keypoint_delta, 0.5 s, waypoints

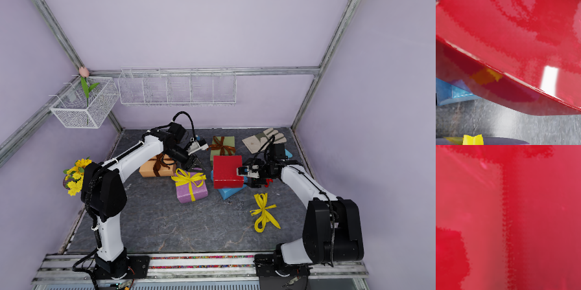R 122 678 389, -64 70 31, 0 -41 91, 78. L -76 636 395, 74 66 -15, 29 -51 -81, 44. Camera 791, 0 77 64, 100 1 0

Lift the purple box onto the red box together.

R514492500500501494504501504 L495477469515525579402555538
